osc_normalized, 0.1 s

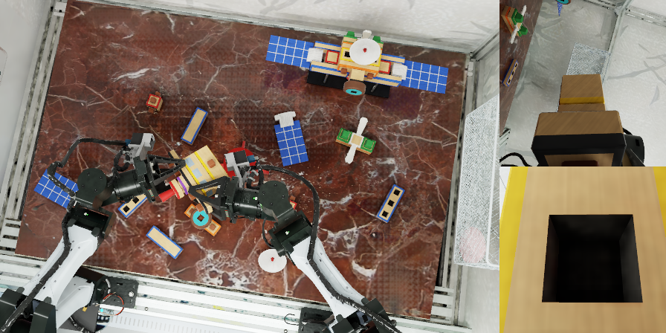R 244 70 256, 3 99 -12, -30 -10 -95, 31. L 294 113 240, 44 -90 -4, 30 10 95, 39. Camera 126 -62 1361, 17 3 -98, 15 -99 0

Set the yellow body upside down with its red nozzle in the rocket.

[0.008, -0.016, 0.003, -0.046, -0.039, -0.058, 1.00, -0.026, 0.043, -0.005, 0.001, 0.002, -0.004, 0.18]
